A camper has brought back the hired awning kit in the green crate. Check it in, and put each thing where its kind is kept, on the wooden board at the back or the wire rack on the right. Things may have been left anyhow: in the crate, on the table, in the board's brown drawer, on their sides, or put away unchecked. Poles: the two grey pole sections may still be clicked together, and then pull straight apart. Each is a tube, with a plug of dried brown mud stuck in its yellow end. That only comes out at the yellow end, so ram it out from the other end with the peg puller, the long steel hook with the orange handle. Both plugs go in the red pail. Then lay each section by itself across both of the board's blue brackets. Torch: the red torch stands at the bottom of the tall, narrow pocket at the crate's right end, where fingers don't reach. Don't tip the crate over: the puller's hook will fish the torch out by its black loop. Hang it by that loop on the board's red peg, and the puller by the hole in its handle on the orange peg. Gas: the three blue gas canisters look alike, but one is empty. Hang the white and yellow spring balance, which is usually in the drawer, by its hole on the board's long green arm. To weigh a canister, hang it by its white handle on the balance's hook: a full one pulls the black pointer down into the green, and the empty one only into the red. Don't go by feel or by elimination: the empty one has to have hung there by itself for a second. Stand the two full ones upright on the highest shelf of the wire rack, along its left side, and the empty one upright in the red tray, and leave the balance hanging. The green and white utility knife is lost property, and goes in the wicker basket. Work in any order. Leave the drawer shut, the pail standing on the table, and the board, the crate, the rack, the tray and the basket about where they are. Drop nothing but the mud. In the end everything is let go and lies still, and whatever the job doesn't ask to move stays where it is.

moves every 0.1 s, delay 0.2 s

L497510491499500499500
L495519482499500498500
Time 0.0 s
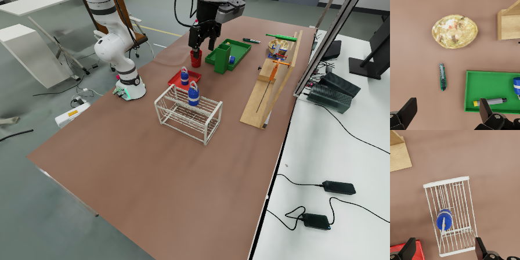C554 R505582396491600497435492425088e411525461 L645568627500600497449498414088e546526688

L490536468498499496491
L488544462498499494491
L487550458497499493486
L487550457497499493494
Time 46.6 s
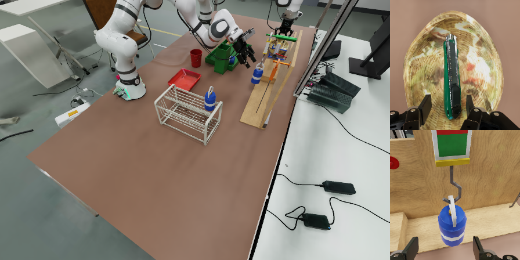C554 R586641481560564451437499422082e440559520 L679666601500600500589500455053e584560665

R489487511
R491490508500501499500
R496495503
R499498500
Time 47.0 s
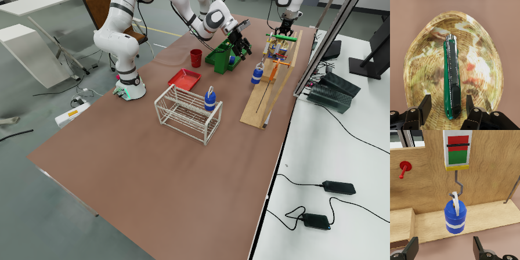C554 R581636487559564451437499423082e433554522 L679666601500600500589500455053e584560665

hold
hold
hold
hold
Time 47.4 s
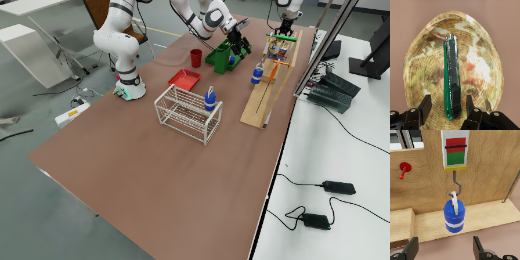C554 R580635487559563450436500423082e433553522 L679666601500600500589500455053e584560665

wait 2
R505506492500492500500
R510511483499485499500
R515521467500476498500
R518525462500470498500
R520525468501475499500
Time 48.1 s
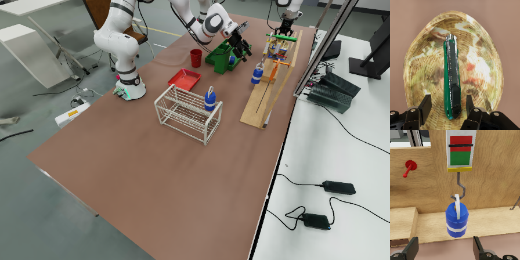C554 R584639481569562462453498412082e438553515 L679666601500600500589500455053e584560665

R523521476500483499500
R526519495499492500500
R526521500
R520516498
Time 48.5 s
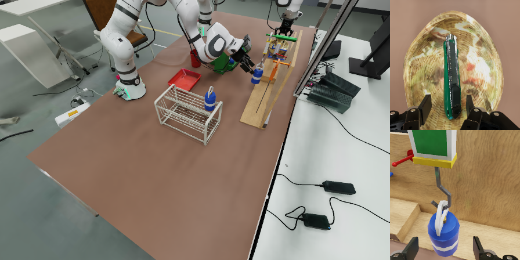C554 R592649469577561482478499402082e452556499 L679666601500600500589500455053e584560665

R516509497
R507503499
R503502500
hold
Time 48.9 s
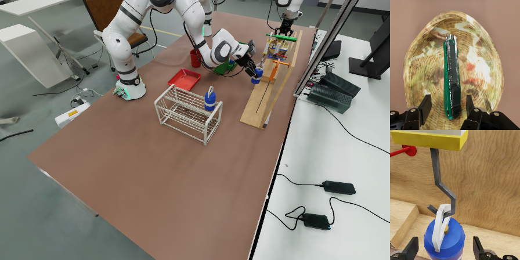C554 R598654469577561482478499402082e457561496 L679666601500600500589500455053e584560665

hold
hold
R500500500500500500460
R500499500500500500460
R500499500500500500460
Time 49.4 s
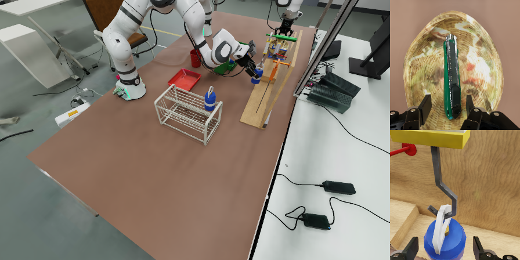C554 R598654469577561482478499402080e458562496 L679666601500600500589500455053e584560665

R500499500500500500460
R500500500500500500460
R500500500500500500460
R501489500501500500460
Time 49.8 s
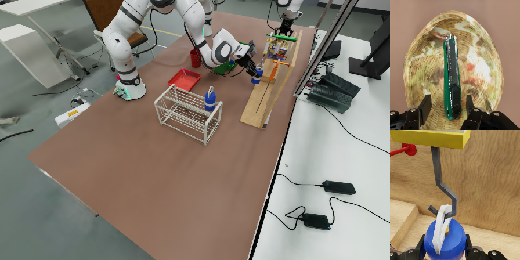C554 R598654469577561482478499402058e457561496 L679666601500600500589500455053e584560665

R501477500502500500460
R502473503
R502479506
R504491514
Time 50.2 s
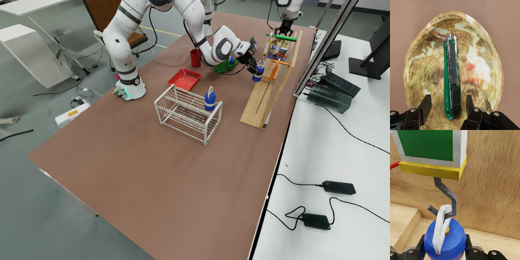C554 R599648469578561483478500402058e456558494 L679666601500600500589500455053e584560665

R507493517
R503495524
R497497532
R483500539500499501490
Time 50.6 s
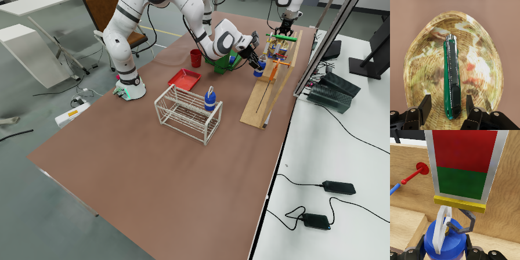C554 R601643474577561483479500402058e454555494 L679666601500600500589500455053e584560665

R474499540500498503490
R453496524500496507490
R437493510500493511490
R428492502501492512490
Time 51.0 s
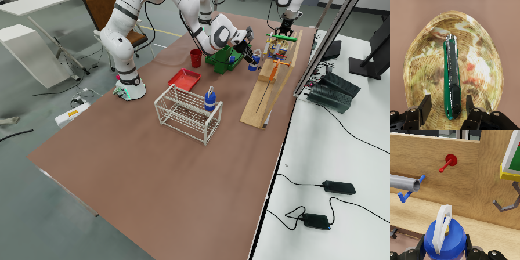C554 R591643492575565486482499402058e445549498 L679666601500600500589500455053e584560665

R429493505501492511490
R433494507500496509490
R432493508500500508490
R436488505499504505490
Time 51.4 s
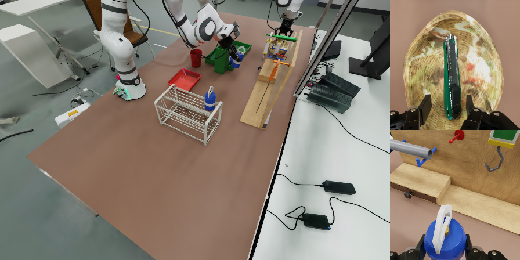C554 R565641493566575493492498400058e430534488 L679666601500600500589500455053e584560665

R460491502499504502490
R459489499499506501490
R447489501499510501490
R428484504499513501490
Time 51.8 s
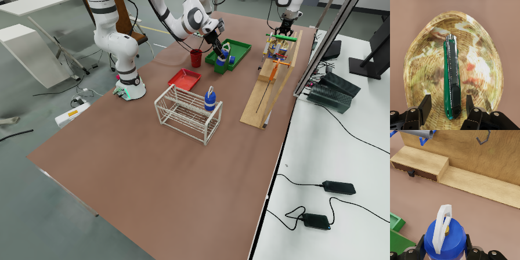C554 R542637494560579488486496401058e409525470 L679666601500600500589500455053e584560665

R431492500497518498490e460506440
R434506501496522497490
R441527507495526493490
R448537506495528491490
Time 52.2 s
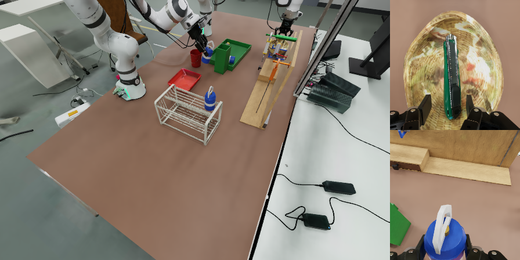C554 R516634495557578474465495407058e398525450 L679666601500600500589500455053e584560665

R463549505494528491490
R473553508494527491490
R484546506496523492490
R487539504496519493490
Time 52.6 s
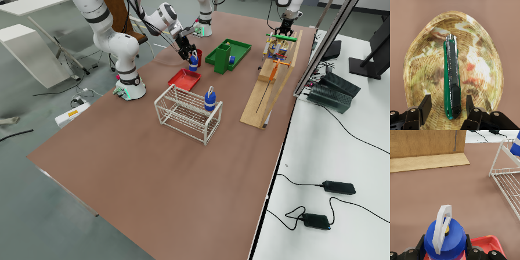C554 R496651497550569447430495429058e402523467 L679666601500600500589500455053e584560665

R491525503498513495490
R493518502498509497490
R496508502500504499490
R498502500
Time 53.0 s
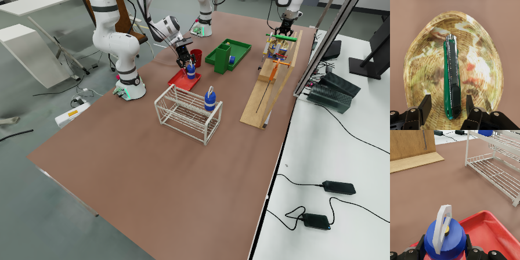C554 R491665498541561432415500448058e410527495 L679666601500600500589500455053e584560665

hold
hold
hold
hold
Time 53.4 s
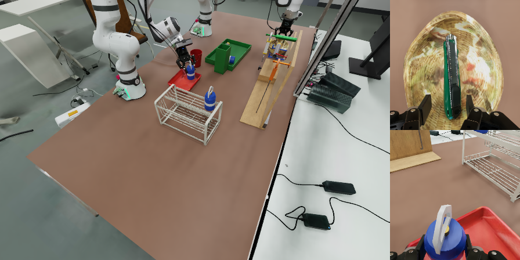C554 R491667498540561432413501450058e411529499 L679666601500600500589500455053e584560665

R499506501
R499513502
R500518503
R500518503
R500513503
R500511501
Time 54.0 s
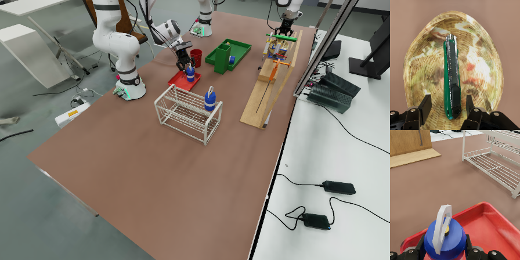C554 R490672499540561432414500450058e412531502 L679666601500600500589500455053e584560665

R501506500
R501503501
hold
hold
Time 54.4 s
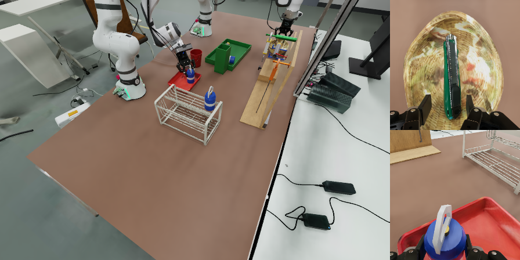C554 R491675499540561432414500450058e413532506 L679666601500600500589500455053e584560665

hold
hold
R499500500499500500522
R499500500499500500522
R500500501500500500522
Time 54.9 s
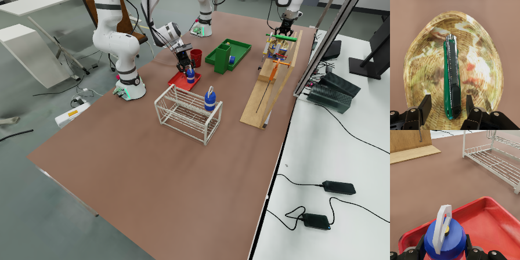C554 R490675499540561432414500450058e413532506 L679666601500600500589500455053e584560665

R500500501500500501516
R495492507500500501507
R491483515
R488468524502500501500
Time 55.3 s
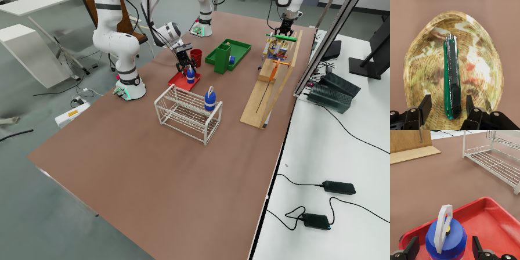C554 R490675500540561431413500450080e413532505 L679666601500600500589500455053e584560665

R488462526504501503500
R509456517516502510500
R527455509527502515500
R543455498531496520500
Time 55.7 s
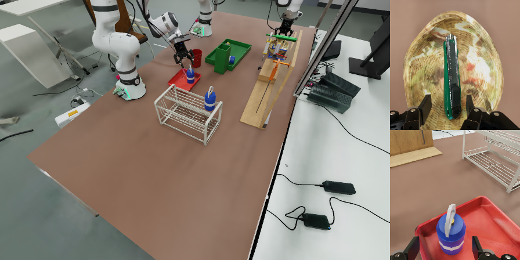C554 R487662510537567435413500451080e408527494 L679666601500600500589500455053e584560665

R537462499526489520500
R521481506515491512500
R518488505507482509500
R516491502503469509500
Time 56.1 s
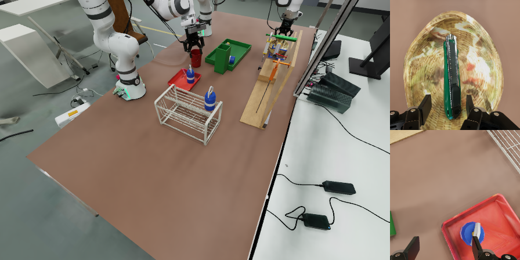C554 R504644510519594471417499444080e404523470 L679666601500600500589500455053e584560665

R522488499504463509500
R520488498502462507500
R515492502501462506500
R516492501500462506500
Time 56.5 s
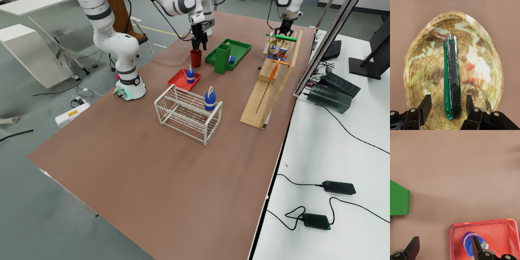C554 R511640510520597484457493410080e405523467 L679666601500600500589500455053e584560665

R518491500501462506500
R518492500501462506500e506500513
R517494501500465506500e507500519
R512496501500477504500
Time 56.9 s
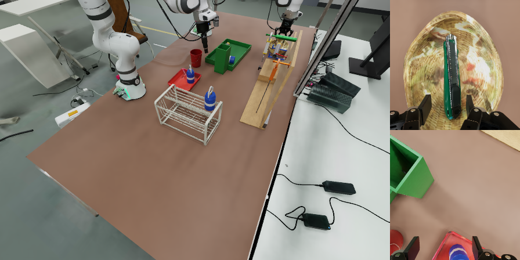C554 R518636510518598495512493401080e407524467 L679666601500600500589500455053e584560665

R512494501500475505500
R512494500500468505500
R512495500501478504500
R513495501500477504500
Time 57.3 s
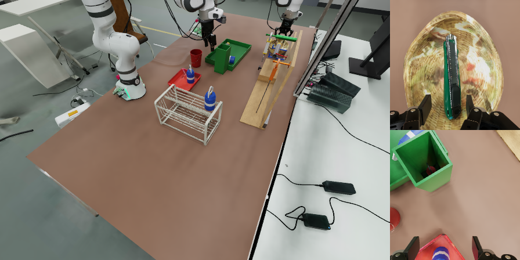C554 R523634510512599501553494415080e410524474 L679666601500600500589500455053e584560665

R510495501500471505500
R514492499501472505500
R511495499500481504500
R505498501500487503500
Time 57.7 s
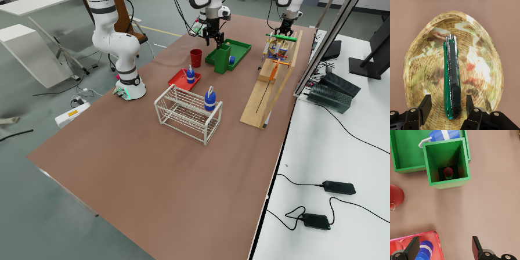C554 R529631510506600504580498440080e413526482 L679666601500600500589500455053e584560665

R502499500500494501500
hold
hold
hold
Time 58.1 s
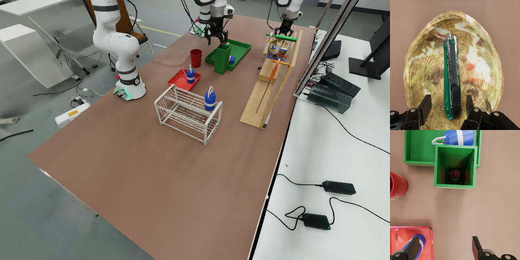C554 R530630510503600504586500449080e415527488 L679666601500600500589500455053e584560665

hold
R503498508497491500500
R507497515494483500500
R515496529489474500500
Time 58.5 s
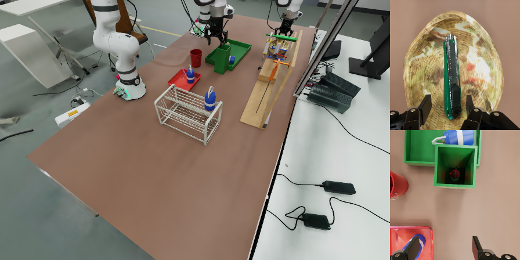C554 R530630511503600504589499454080e416528490 L679666601500600500589500455053e584560665

R521496535486467500500
R527495544485465500500
R531496545485464500500
R535498548485464500500
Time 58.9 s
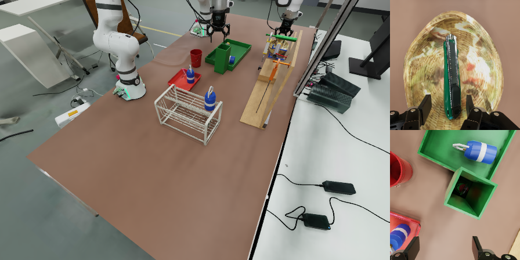C554 R537629523506599489600494492080e420533501 L679666601500600500589500455053e584560665

R537500551485465500500
R536507552485465500500
R533513550485464500500e528539523
R524530543487467500500e519533518
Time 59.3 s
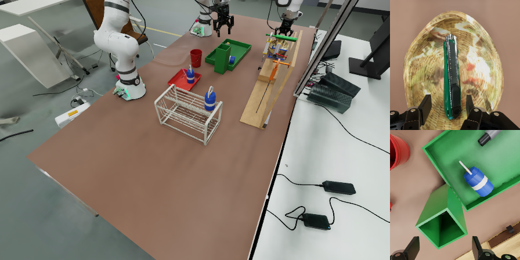C554 R551629545517595473588497547080e429546517 L679666601500600500589500455053e584560665

R517540538488469500500
R506551526490475500500
R499552519492480499500
R495544509494485500500
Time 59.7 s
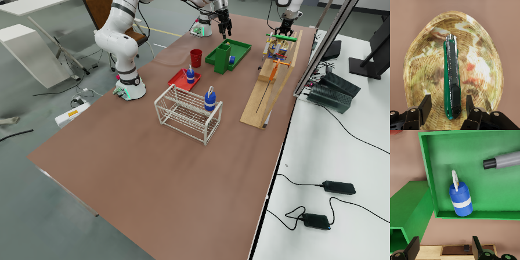C554 R560645564533588467553512584080e435560526 L679666601500600500589500455053e584560665

R494538505496489500500
R496527504497493500500
R498520503498495500500
R500509501e504501498
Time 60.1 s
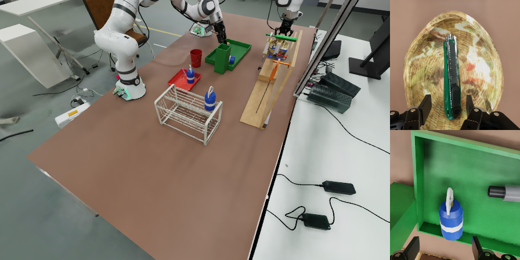C554 R557661567539586468537518591080e435564529 L679666601500600500589500455053e584560665

R500503499e504499496
hold
hold
R499502500
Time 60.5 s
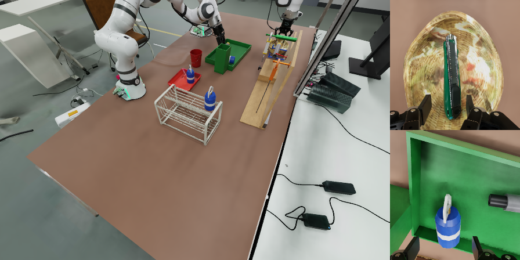C554 R558663567540586468536518592080e435565529 L679666601500600500589500455053e584560665

hold
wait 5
R505509496
R509518493499500499500
R514526490
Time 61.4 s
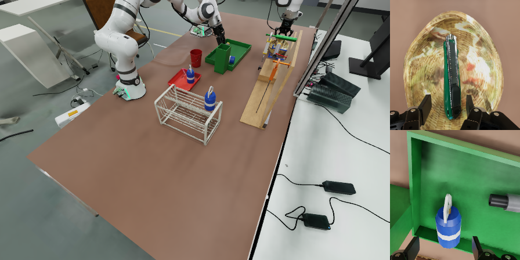C554 R557664567539586467535519592080e436565529 L679666601500600500589500455053e584560665

R515527490500500498500
R514524490
R513524491
R509519495
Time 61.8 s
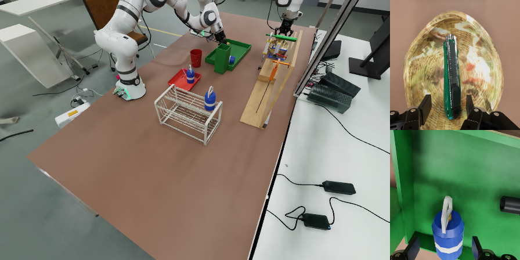C554 R563674562541585466536519591080e439571530 L679666601500600500589500455053e584560665

R507514497
R503505500
hold
hold
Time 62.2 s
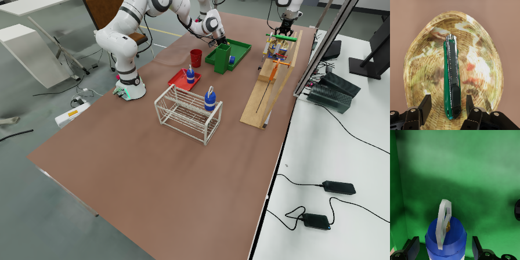C554 R566682560541585466536519591080e443576530 L679666601500600500589500455053e584560665

hold
hold
hold
R500500500500500500460 L496495494500509497500
R500500500500500500460 L492489487501518495500
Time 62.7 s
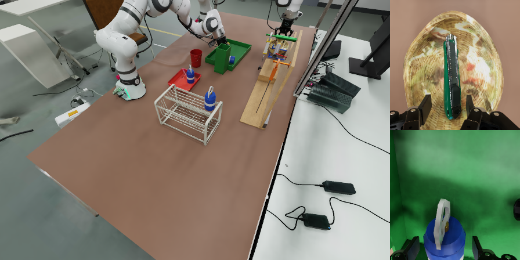C554 R566681560541585467536519591080e443577530 L679666601500600500589500455053e583559665

R500500500500500500460 L484482478501529492500
R500500500500500500460 L481479474502537490500
R501500500500500500460 L480479473501539489500
R501501499500500500460 L480479474501539489500
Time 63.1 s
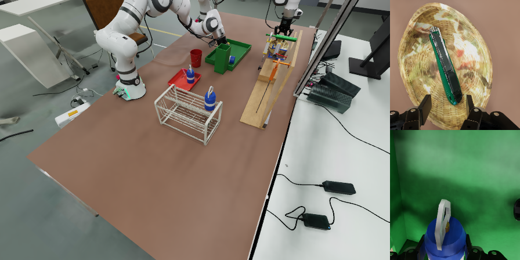C554 R566681560541585467536519591057e443577530 L675661594509600500568494427053e579554665

R501488499500500500460 L481479473501539489500
R501475499 L481479473501539489500
R501453500502503501490 L480479472502539489500
R500442499504506501490 L481480473502539489500
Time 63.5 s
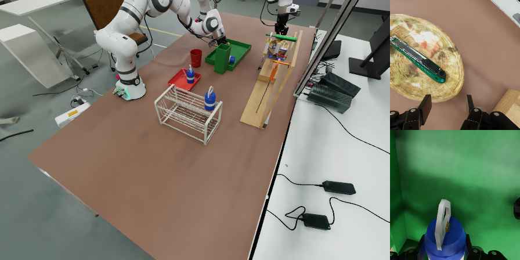C554 R567678560541585467536518592057e442574529 L665650580525596490506489401053e571545667

R501435498506509503490 L479482470504538488500
R502434497507511504490 L478483469504538487500
R499435487509512504490 L477485467506537485500
R494438478510512504490 L477486467507536484500
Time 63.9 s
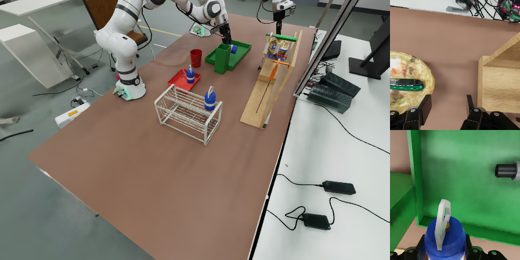C554 R567653559533589470547512587057e440563523 L656641566533592478448498415053e566541669

R486454458511512503490e487453464 L477488465508535483500
R482465448510511502490e481451459 L476488463509535482500
R478477440510509501490 L476490463510534480500
R478480441509509501490 L475492461510533479500
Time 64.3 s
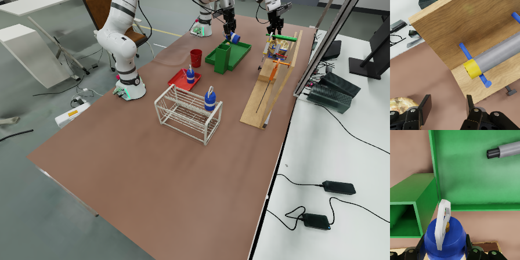C554 R562632544524595479562502579057e437549511 L645635551541585468414525456053e563540667

R477481442510510501490 L475494459510532478500
R478482441511510501490 L477495459510531477500
R477484440513510501490 L480496464509527479500
R476487440514511502490 L483496468508523482500
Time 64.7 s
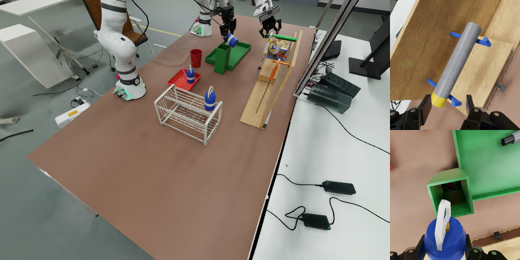C554 R553624519519598490573493568057e426534494 L633632534549576458418557506053e561541662

R475490441515512502490 L490497478505516488500
R475491442516513502490 L494498484503511492500
R474494442518513502490 L499500494502505496500
R473496442519514502490 L501500498
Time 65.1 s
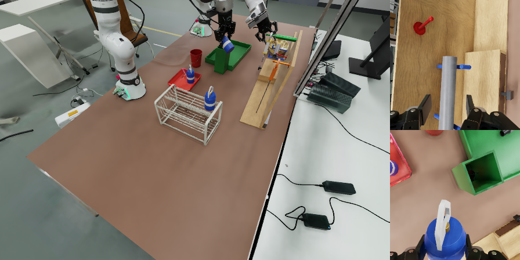C554 R542620493516598508585482550057e415526477 L626631524551570450436570531053e560544658

R473500443521515503490
R473501444521515503490
R473501443522515503490
R473501443522516503490
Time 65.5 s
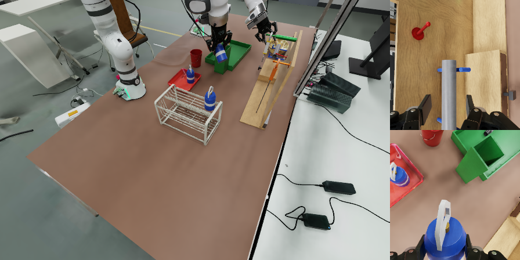C554 R530620468516593533594476522057e406524465 L626631523552570450437570532053e560544657

R473502444522517503490
R474503444521517503490e506501497
R473507445522521502490e510502498
R473510444522524501490
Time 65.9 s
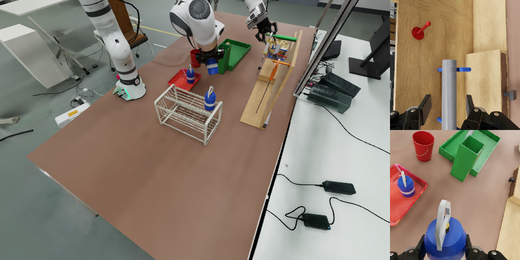C554 R519622446523581554597477493057e402524459 L627631523552570450436570532053e560544657

R472514449521527500490
R473515453520529500490
R478516462516527500490
R481514470514524500490
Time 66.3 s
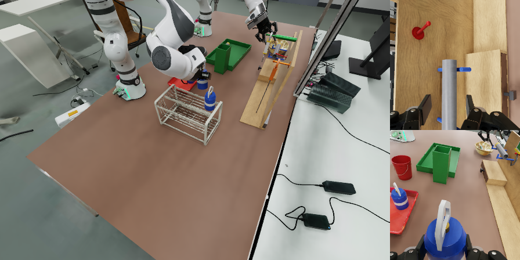C554 R504628421548560563584490446058e405525457 L627631523552570450436570532053e560544657

R489509481510517500490
R492507485506512499490
R499502494503505500490
R500499498
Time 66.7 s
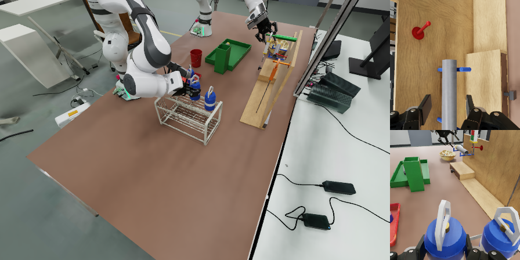C554 R498633411565551556566499425058e406525455 L627631523552570450436570532053e560544657

R501498500
R501498500
R500498500
R500498500
